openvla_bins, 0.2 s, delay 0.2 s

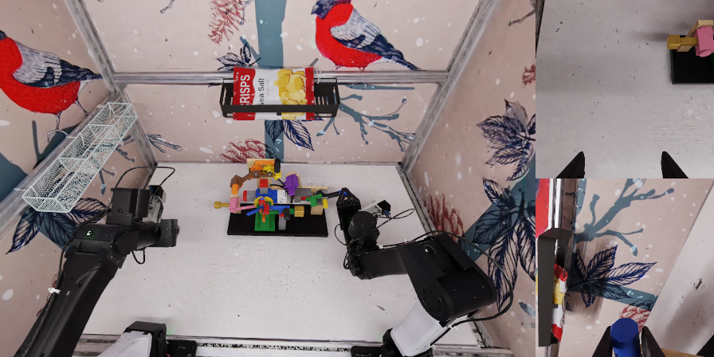R 249 47 819, 4 -73 68, 29 66 69, 21. L -277 141 689, 3 13 99, 100 0 -3, 59. Camera 802, -2 -70 -72

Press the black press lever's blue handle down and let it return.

128 128 128 128 128 128 58 128 128 128 128 128 128 165
